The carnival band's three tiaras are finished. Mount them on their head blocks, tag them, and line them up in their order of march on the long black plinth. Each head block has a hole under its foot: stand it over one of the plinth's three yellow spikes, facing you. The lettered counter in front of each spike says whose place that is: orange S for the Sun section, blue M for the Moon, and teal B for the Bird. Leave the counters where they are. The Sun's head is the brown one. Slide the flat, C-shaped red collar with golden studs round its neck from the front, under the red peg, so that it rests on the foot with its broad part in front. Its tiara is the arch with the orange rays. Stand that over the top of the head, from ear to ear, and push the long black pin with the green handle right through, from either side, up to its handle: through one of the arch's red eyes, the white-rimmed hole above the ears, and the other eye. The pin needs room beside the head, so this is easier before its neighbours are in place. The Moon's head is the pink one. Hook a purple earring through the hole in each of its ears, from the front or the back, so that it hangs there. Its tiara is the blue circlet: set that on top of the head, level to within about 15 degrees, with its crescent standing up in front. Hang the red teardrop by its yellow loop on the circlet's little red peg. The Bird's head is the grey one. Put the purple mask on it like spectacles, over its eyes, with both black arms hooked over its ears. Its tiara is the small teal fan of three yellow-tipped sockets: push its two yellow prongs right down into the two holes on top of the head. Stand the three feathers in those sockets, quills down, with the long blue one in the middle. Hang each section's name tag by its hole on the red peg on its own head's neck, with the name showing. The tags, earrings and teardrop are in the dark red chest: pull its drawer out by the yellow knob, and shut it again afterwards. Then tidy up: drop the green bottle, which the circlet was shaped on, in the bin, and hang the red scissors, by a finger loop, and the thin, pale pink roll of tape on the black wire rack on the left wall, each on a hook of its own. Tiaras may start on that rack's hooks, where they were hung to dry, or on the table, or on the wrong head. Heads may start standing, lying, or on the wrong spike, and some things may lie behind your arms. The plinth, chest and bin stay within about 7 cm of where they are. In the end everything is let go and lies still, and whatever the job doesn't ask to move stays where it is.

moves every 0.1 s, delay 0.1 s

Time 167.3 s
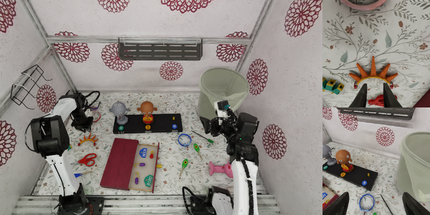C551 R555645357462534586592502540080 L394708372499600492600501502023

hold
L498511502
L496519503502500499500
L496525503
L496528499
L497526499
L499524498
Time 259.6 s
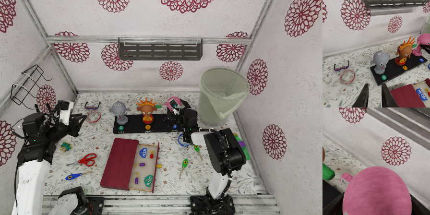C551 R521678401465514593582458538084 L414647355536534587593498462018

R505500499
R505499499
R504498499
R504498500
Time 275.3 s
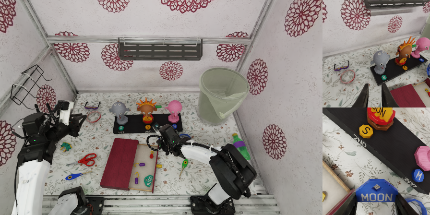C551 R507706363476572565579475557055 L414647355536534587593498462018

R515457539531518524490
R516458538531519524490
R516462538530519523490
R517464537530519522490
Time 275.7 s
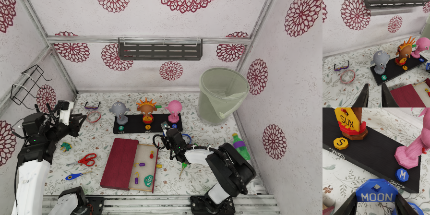C551 R513706370478556580590479539055 L414647355536534587593498462018

R518462539531519523490
R518460538531519522490
R513456531527515519490
R510455528525513518490
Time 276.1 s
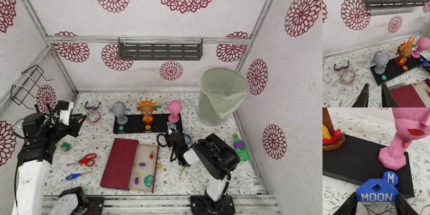C551 R519710377486541590597486521055 L414647355536534587593498462018

R509457526523511516490
R510464525521511514490
R510466523519510512490
R506461521518508511490
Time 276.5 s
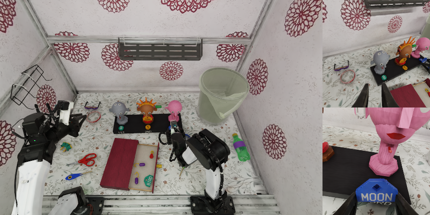C551 R521710381491532594599492513055 L414647355536534587593498462018

R504461519517507510490
R504464518516507509490
R505469518515507509490
R506472517514507508490
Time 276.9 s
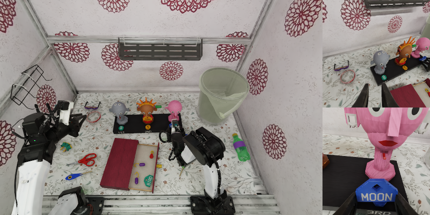C551 R522709384493526596600495509055 L414647355536534587593498462018

R506470516513506508490
R505468514512505507490
R503467512512504506490
R503468510511504506490
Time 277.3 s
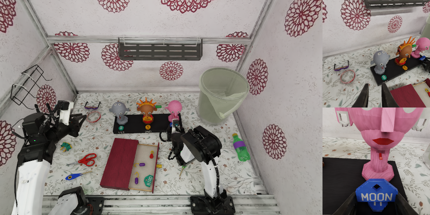C551 R523709386495525597600497506055 L414647355536534587593498462018

R503469510511504505490
R502470509511503505490
R502470509510503505490
R502473508509503504490
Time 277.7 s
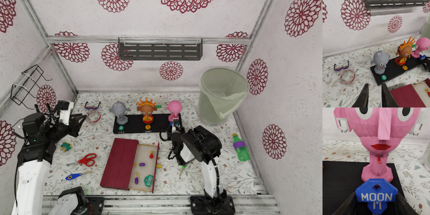C551 R523707387495521598600499505055 L414647355536534587593498462018

R502479505507502503490
R501484503505501502490
R500489501503500501490
R499492501
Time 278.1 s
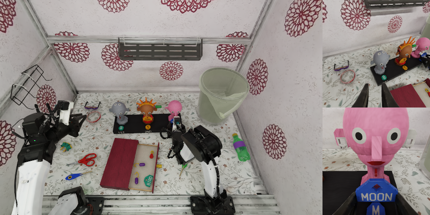C551 R523703388497516599600502503055 L414647355536534587593498462018

R499497500
hold
R500502500
R500502500
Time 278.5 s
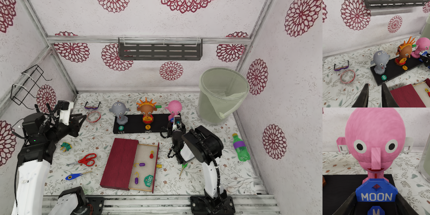C551 R523701388497514599600502503055 L414647355536534587593498462018

R500502500
R499502500
R499502500
R499502500
R499502499
R499502500
R499502500
R499502502499500497490
R500503505498500494490
R499503506497500495490
R500505506497501497490
R500505503497500499490
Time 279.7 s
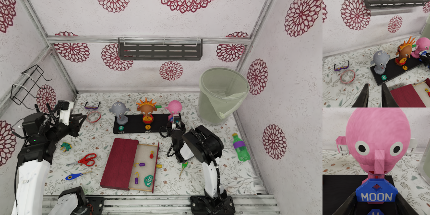C551 R523701390498516599600498503055 L414647355536534587593498462018

R501504501
R501504500
R500502500
hold
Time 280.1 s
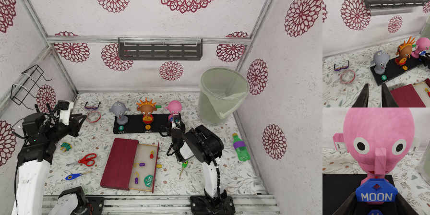C551 R523702390498517598600497502055 L414647355536534587593498462018

hold
hold
hold
hold
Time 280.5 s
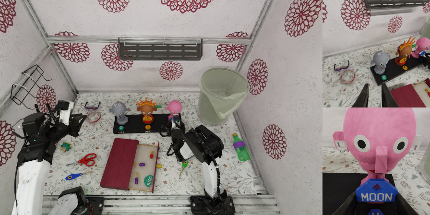C551 R523703390498518598600497503055 L414647355536534587593498462018

R500501502499501503490
R499503504498502506490
R499504506497501503490
R500504506497501499490
R501505507496500497490
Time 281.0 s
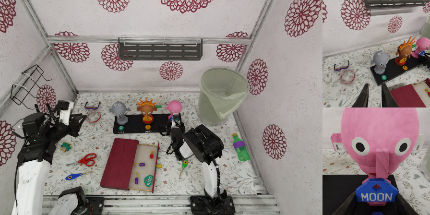C551 R523703392498520598600500502055 L414647355536534587593498462018

R501504507497500496490
R501502505498499497490
R500501503
hold
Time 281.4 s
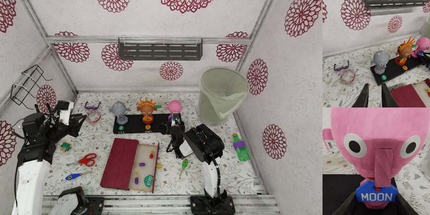C551 R523704394498522597600498502055 L414647355536534587593498462018

hold
hold
hold
R500499501500500499526
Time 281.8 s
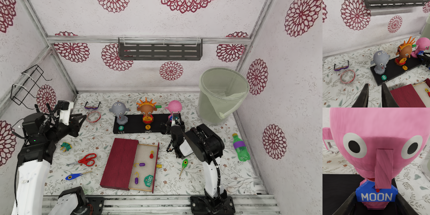C551 R523704394498522597600497503055 L414647355536534587593498462018

R500499500500500499526
R500500500500500500518
hold
hold
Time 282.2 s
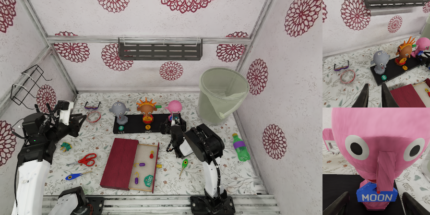C551 R523704394498522597600497503079 L414647355536534587593498462018

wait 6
R500499491 L507509496497504505500
R500497483 L514519491494509510500
R501496472498500499500 L521528486492512515500
R501494466497500499500 L526534483490514517500
R503489462496498498500 L525534482490513517500
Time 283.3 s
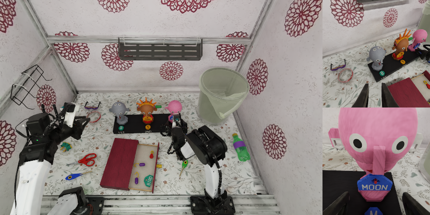C551 R523702387497523597600496504079 L420652352542542581588505452018

R508485461494497498500 L522533482491511517500
R510487465493496497500 L517531484492509515500
R511485469492494497500 L517530483492508514500
R510488471490492497500 L517530483492508514500
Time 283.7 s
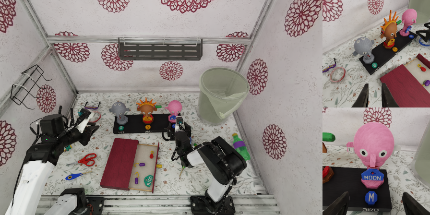C551 R526691377493524597600497508079 L428660348545553572579513440018

R511491473489492496500 L517528483492507513500
R513491477489492496500 L516529483492507513506
R514493479487490495500 L516529483492507513506
R514493480487489495500 L517529484492507513500
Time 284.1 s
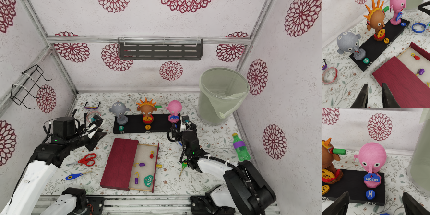C551 R531679370486525596599499514079 L436666343546562563570518431023

R513488482488488496500 L517529484492507513505
R510482485490487497500 L516529485492507514505
R509479487490487497500 L516530484492507514500
R502491490491489497500 L508523489494504511500
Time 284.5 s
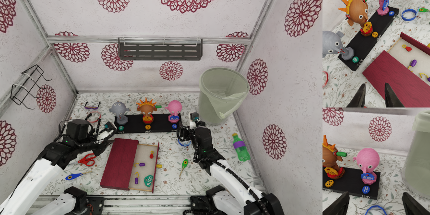C551 R539668366480528594598499521079 L445672338546571554559522422028

R502491489491488498500 L508523489494503510500
R505489487491487499500 L510524488494504511500
R512477487493487500500 L517528484493507512500
R506479489496489500500 L511524487493504510500
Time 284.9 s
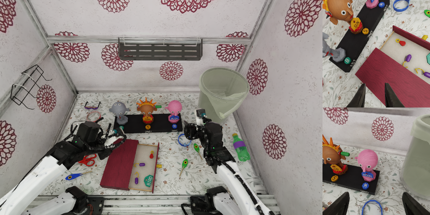C551 R544661363474533591596500527079 L451677335544576547549524416028

R503481487496487500500 L509524489494503510500
R506486486494487500500 L510524488494504511500
R513478485495488501500 L515527486493507512500
R506481487497489501500 L510522489494505510500
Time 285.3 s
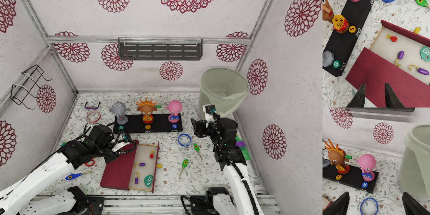C551 R550652360469533589595501533079 L457684331541582539539523411028

R505485489497490500500 L512523490495505510500
R508491492497493500500 L516525489495507511500
R512491495497495500500 L518526489495508511500
R506495497498496500500 L517526493495507511500
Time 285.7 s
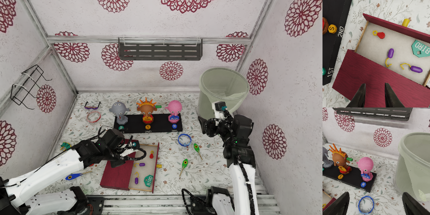C551 R556644357467531589594500535079 L462692327535589529527520406028

R497501499497494500500 L515521497497506509500
R494506500497495501500 L515518498498506507500
R495505501497496501500 L514514499499505506500
R497504502498497501500 L510510500500504505500
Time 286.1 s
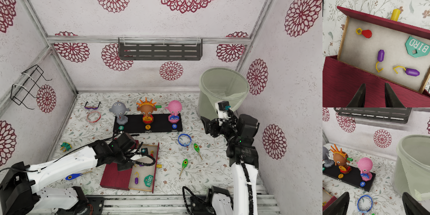C551 R556643356464532588593499538079 L467700325529593523519517403028

R498505503497498501500 L508508501500503504500
R498503502 L505507501500503504500
R499502501 L504507501500502504500
L504507500500502504500
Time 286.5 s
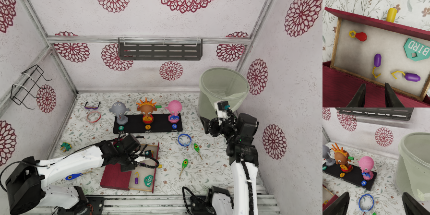C551 R555645357463534586592502539079 L469703325527594521516517403028

L503506500499502504500
L503507500499502505500
L502505500499502504500
L501503500500502504500
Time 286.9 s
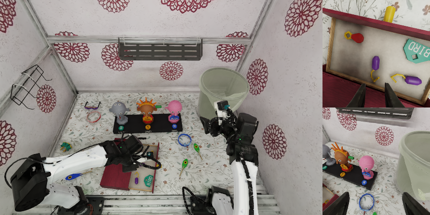C551 R555645357463534586592502539079 L471705324526595519514516402028

L499501500500501503500
hold
hold
hold
hold
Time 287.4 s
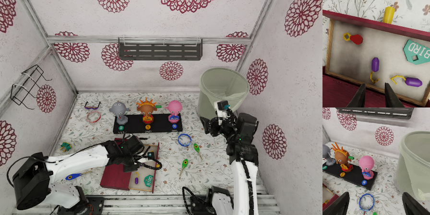C551 R555645357463534586592502539079 L471705325525595520513517402028

L497501499
L496502498
L497501498
L498501499
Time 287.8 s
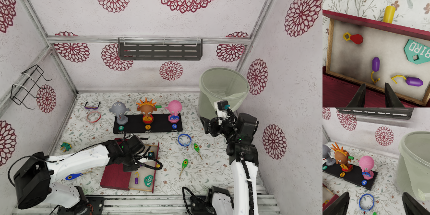C551 R555645357463534586592502539079 L471705325524595519513517402028

hold
hold
hold
L503509504501500499500
L505515508502500498500
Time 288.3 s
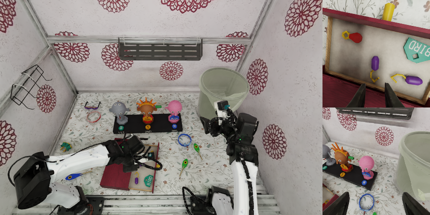C551 R555645357463534586592502539079 L470706324523595519513516402028

L507519510503501497500
L504521508502500498500
L503518506
L502515505
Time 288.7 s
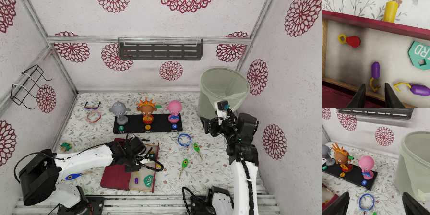C551 R555645357463534586592502539079 L472711326524595519511517402028

L501512504
L499512503500499500500
L498512502
L497513502
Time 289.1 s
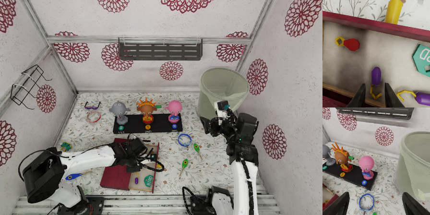C551 R555645357463534586592502539079 L473714327524595520511517402028

L497513501
L496511501
L496508501
L497506501
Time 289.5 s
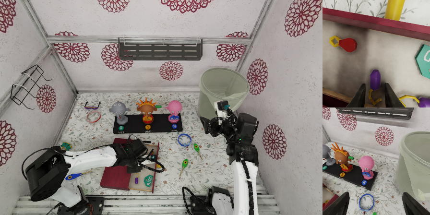C551 R555645357463534586592502539079 L473716327524595520511517402028

L497505501
L496505501500499501479
L496505501499499501479
L496505500499499501490
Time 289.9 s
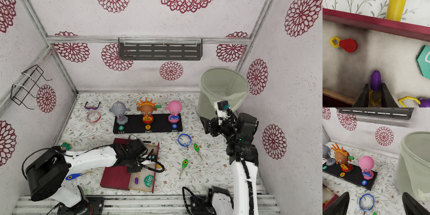C551 R555645357463534586592502539079 L473716327524595520511518402014

L496504500499499501494
L496504499499500501494
L496504499499500501494
L496504499
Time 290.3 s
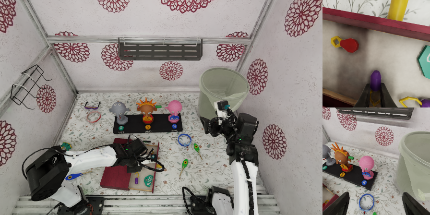C551 R555645357463534586592502539079 L473716327525595520512517402014

L496504499
L496504499
L496504499
L496504499
L496504499
L496504499
L496504499
L496504499
L496504499
L496504499
L496504499
L496504499
R496499501505497494500 L493492496498500503490
R492499501510494487500 L489481493497500505490
R487502500513492483500 L491466494496500503490
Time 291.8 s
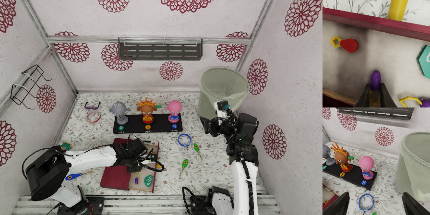C551 R555644357462532587591497541079 L473716327523595519512516402014

R483507499514491481500 L497452496496500500490
R489509501510494485500 L501456499497500497490
R491509502509495486500 L506456503496500494490
R491508502509496487500 L510452507496500491490
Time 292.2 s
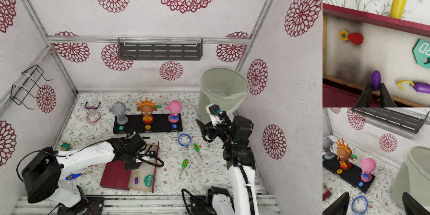C551 R550644356460528587585478547079 L470709327520597515513512402014

R488511500509495486500 L516441514497499488490
R487511499510495486500 L523437523498499485490
R488510500510495486500 L530436529499499482490
R488510500510495486500 L534438532499499480490
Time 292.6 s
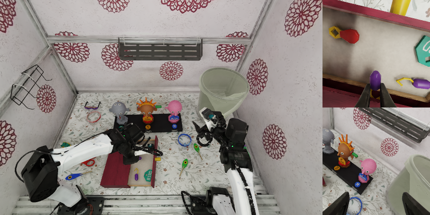C551 R545646355457526586578463550079 L471699332523597508519504402013

R487510500510495486494 L534439532499499479490
R487510499510495486494 L533438531499499479490
R487510499510495486500 L531438529499499479490
R487510499510495486486 L527441527498499481504
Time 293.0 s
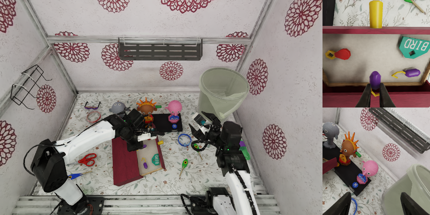C551 R539648354454523586568448551074 L479685345538592510524500403012

R486511499511495485486 L521455520493499485500
R487511499510495486492 L517467514490499488500
R485511498511494484493 L515468512492499489500
R482511497513494482493 L514466511494499489500
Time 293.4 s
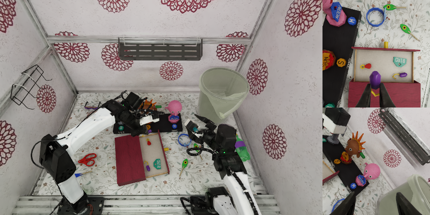C551 R534650352450522584556435551058 L483675354548587508527494404012

R479512496514492481484 L511472505496500491500
R479513496515492480488 L508480498496500493500
R481512497516493480486 L506487491496501495500
R480512497516493480492 L506488491497501495500
